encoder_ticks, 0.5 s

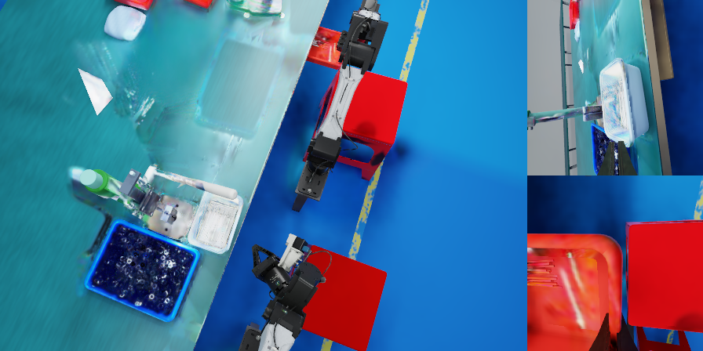R joints -89 148 105 -39 -8 1, 37 -805 47, 15 -13 -98, -99 -2 -15, 6. L joints -100 77 33 -7 -53 34, 85 4 269, 73 -51 -46, -49 9 -87, 5. Camera 47 53 1251, 9 -24 -97, -94 -35 0
1040,3736,3238,1609,1954,2061,6,916,2921,2426,1964,1441,2430,5

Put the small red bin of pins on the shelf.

1142,3769,3292,1609,1960,2181,0,916,2921,2426,1964,1441,2430,5
